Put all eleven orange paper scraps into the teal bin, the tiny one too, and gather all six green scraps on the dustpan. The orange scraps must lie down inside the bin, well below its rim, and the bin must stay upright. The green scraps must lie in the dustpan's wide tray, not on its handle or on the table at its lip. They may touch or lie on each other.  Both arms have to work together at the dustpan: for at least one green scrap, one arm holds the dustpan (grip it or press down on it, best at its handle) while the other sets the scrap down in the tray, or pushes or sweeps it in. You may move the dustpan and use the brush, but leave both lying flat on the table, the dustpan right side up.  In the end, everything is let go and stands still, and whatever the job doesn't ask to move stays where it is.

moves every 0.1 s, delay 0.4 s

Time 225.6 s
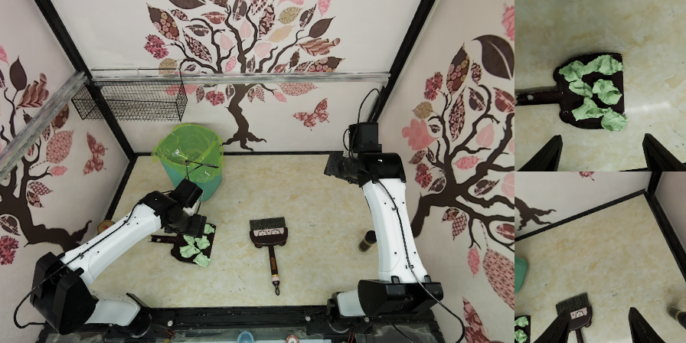C550 R559642373500576565595520476056 L442694344501597525598503481076

L507518491495500499500
L504514493495500500500
L502511495495499501500
L500511494495500501500
L499511493495500502500
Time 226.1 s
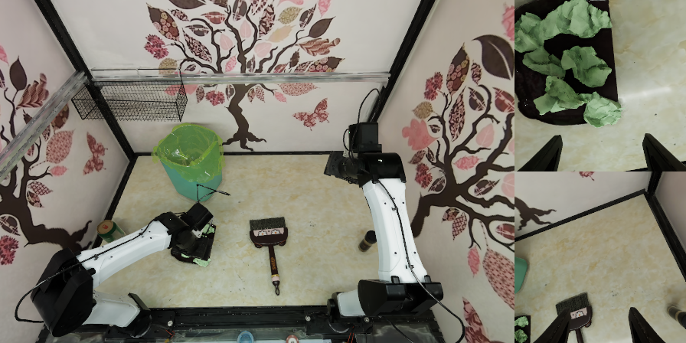C550 R559642373500576565595520476056 L446708333503599516597501477076

L499510494495500502500
L499507495497500501500
L499503497
L499501498
hold
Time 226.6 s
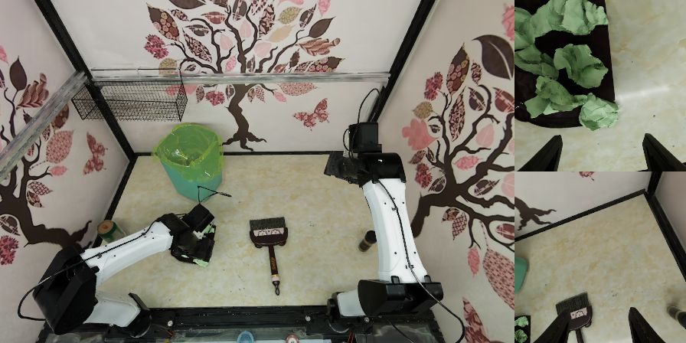C550 R559642373500576565595520476056 L447710332504599515597499477076

hold
L500505501
L500511503
L500521504
L501529506
L502528506
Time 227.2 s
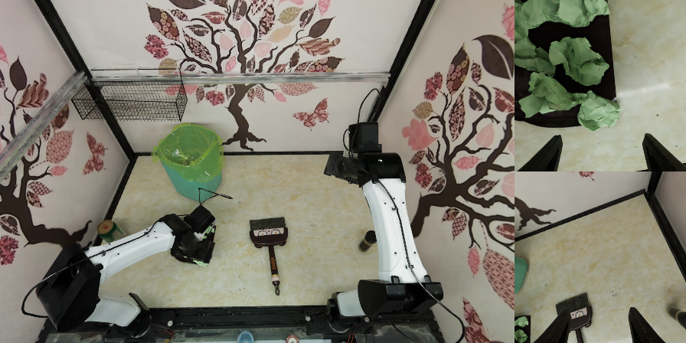C550 R559642373500576565595520476056 L447712331503599512597500477076

L503524507
L504515508
L504510507
L503506505
L502503504
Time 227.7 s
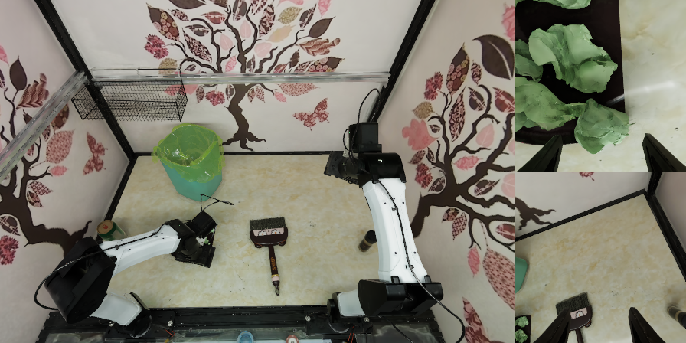C550 R559642373500576565595520476056 L446721331502599510597501477076

L500502503500500500494
L500502502500500501494
L500502502500500501493
L500501502
L500500503
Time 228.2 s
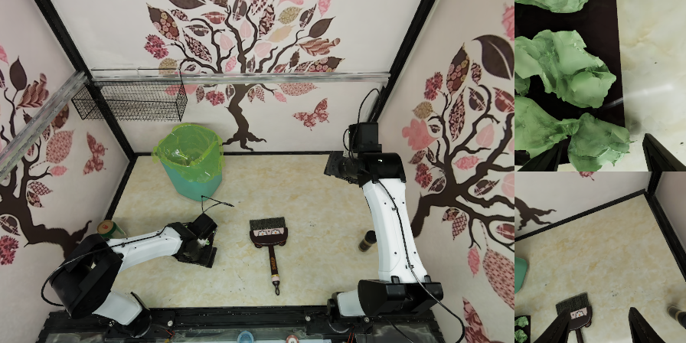C550 R559642373500576565595520476056 L447724332503599513597500477075

L500499502
L501499502
L501499502
L501499502500500500494
L501499502500500500494
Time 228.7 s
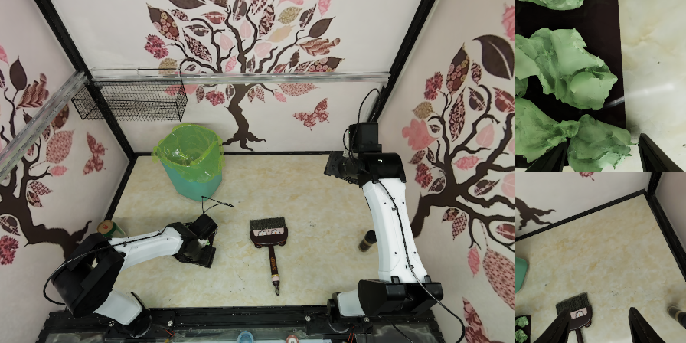C550 R559642373500576565595520476056 L447725332503599512597500477067

L501498502501501500489
L501498502501501499489
L500499501500500500489
L500499501500500500489
L500499501500500500489
L500499500500500500494
L499500499500500500494
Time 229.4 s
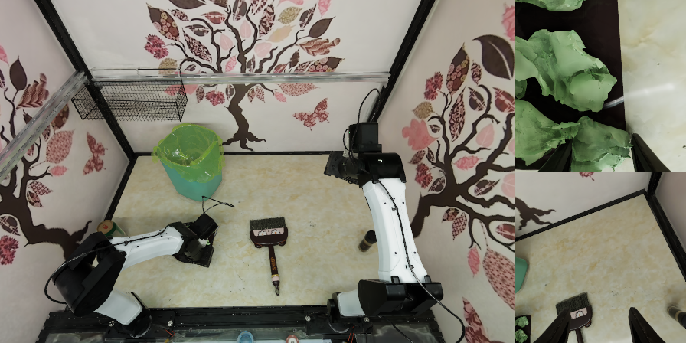C550 R559642373500576565595520476056 L447725332503599512597500477052

L499497499500500500494
L499495499500500500504
L499493499
L499490499
L499491499
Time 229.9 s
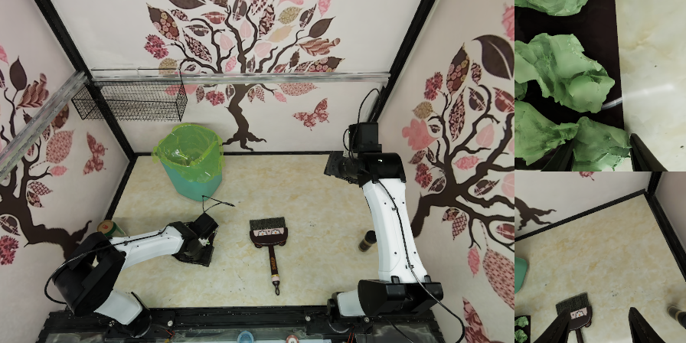C550 R559642373500576565595520476056 L447725332503599512597500477050

L499493499
L499495499
L499496499
L499496500
L500496500
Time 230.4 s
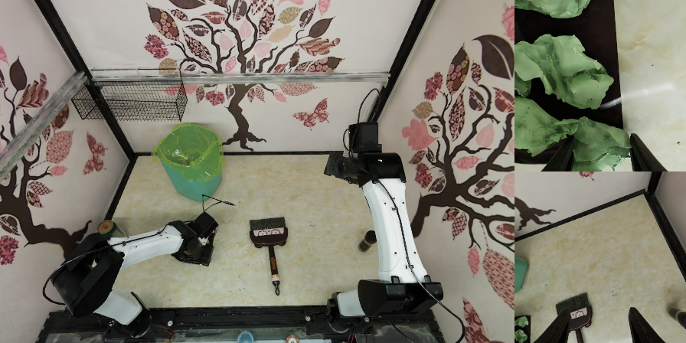C550 R559642373500576565595520476056 L447723332503599512597500477050

L500496500
L500497500
hold
hold
hold
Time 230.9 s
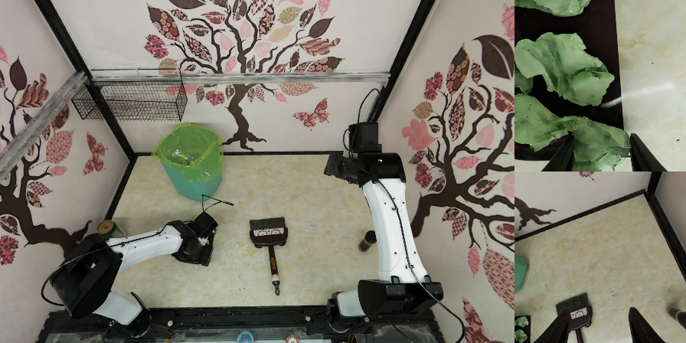C550 R559642373500576565595520476056 L447723332503599512597500477050

hold
L497502506
L495503511
L493505516
L493508518
L495510514
L498510510
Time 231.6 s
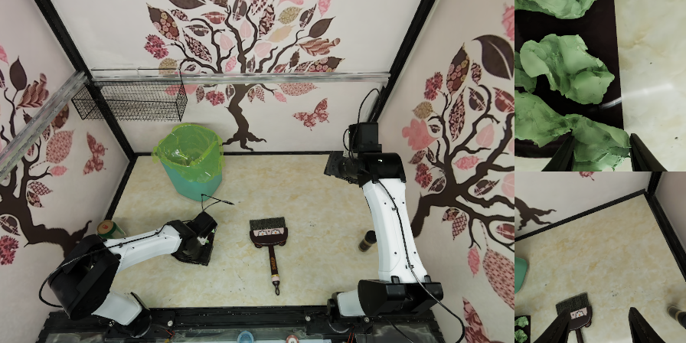C550 R559642373500576565595520476056 L446722333503599512597500478050

L501507506
L503505504
L503505503
L503505502
L502505502499501499514
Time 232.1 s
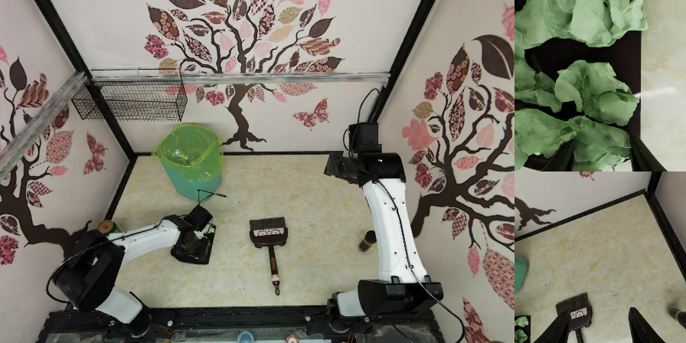C550 R559642373500576565595520476056 L443723338502599513598501478050

L502505502499501499513
L502505502500500500509
L502503501
L502501501
hold
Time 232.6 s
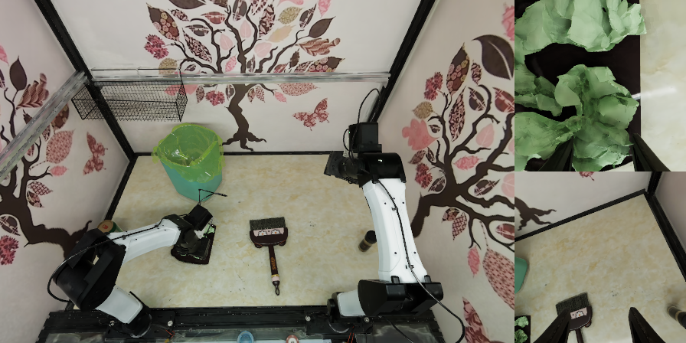C550 R559642373500576565595520476056 L443723339502599513597501477057

L500496499
L500491499
L499478498
L498466496
L492449490500500500531
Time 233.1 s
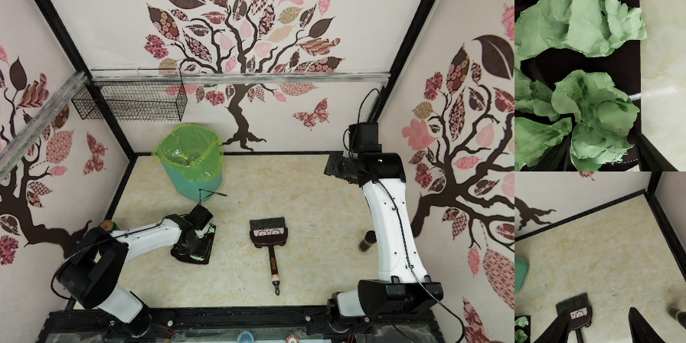C550 R559642373500576565595520476056 L443724339503599513597500477062

L486438484500500500531
L478441476502500500517
L472450471502500501500
L473468471500500502500
L477480477499500503500
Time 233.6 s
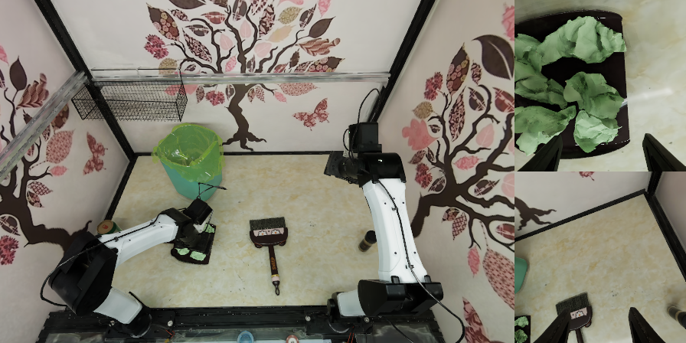C550 R559642373500576565595520476056 L445713341504599516597499477084

L485491485499500504500
L490496491499501503500
L493497495
L494497496
L495497497
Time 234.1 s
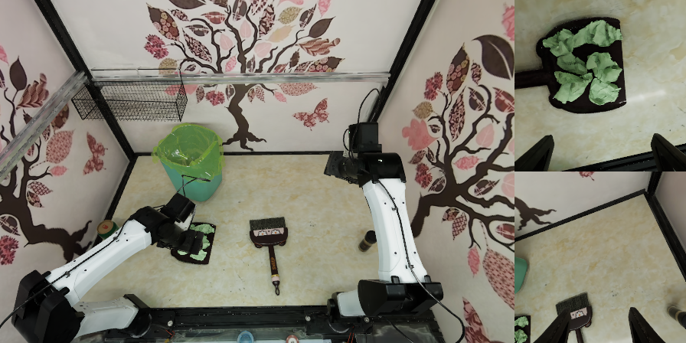C550 R559642373500576565595520476056 L438697334507598520597498477092

L495497497
L495497498
L496499499
L497500499
hold
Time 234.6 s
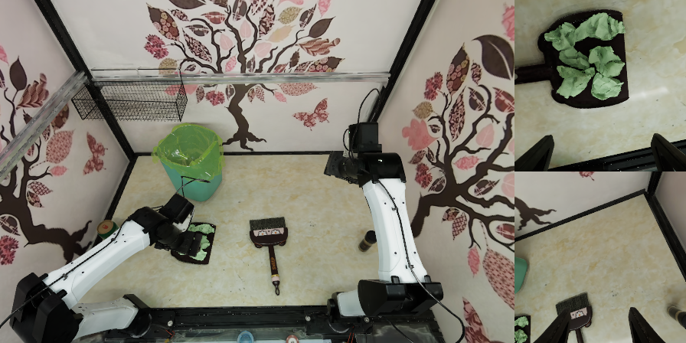C550 R559642373500576565595520476056 L437696333506598519597498476092

hold
hold
hold
hold
hold
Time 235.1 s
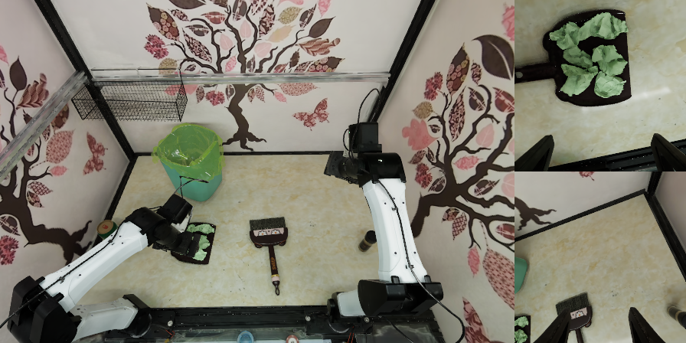C550 R559642373500576565595520476056 L436696332505598520597500476092

hold
hold
hold
hold
hold
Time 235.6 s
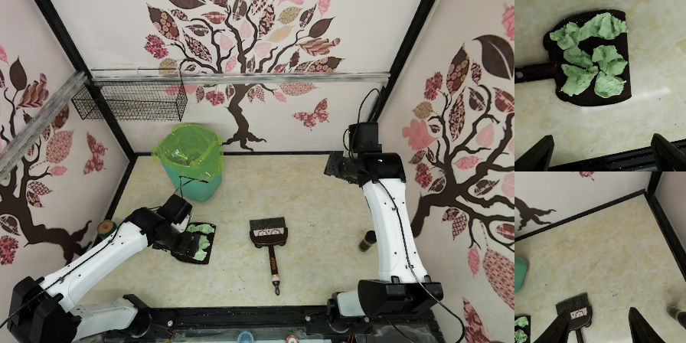C550 R559642373500576565595520476056 L436696332505598520597500476092

hold
hold
hold
hold
hold
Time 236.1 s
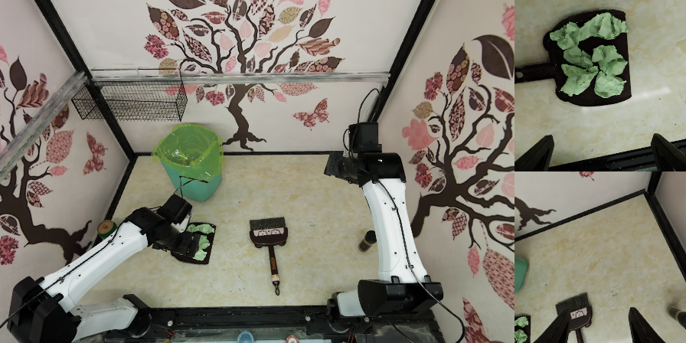C550 R559642373500576565595520476056 L436696332505598520597500476092

done
